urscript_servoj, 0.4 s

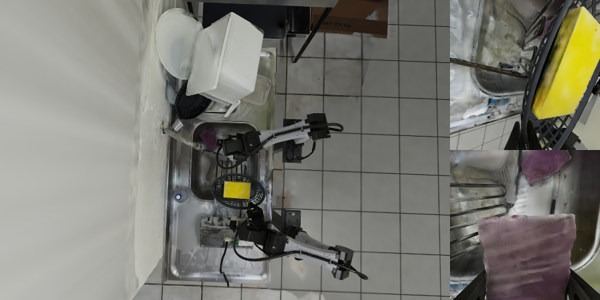R joints 14 87 67 -62 3 20, 284 -166 240, 15 0 -99, -10 -99 -2, 74. L joints -12 65 51 -51 32 -39, 225 88 286, 24 -59 -77, 25 -73 64, 5. Camera 345 -62 1480, 0 -8 -100, -100 -4 0
servoj([0.2452, 1.5178, 1.1621, -1.0750, 0.0472, 0.3439]) # right
rq_move(50) # right
servoj([-0.2161, 1.1295, 0.8819, -0.8869, 0.5639, -0.6858]) # left
rq_move(240) # left

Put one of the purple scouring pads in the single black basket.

servoj([0.4187, 1.5118, 1.5567, -1.3679, 0.0979, 0.5495]) # right
rq_move(62) # right
rq_move(255) # left
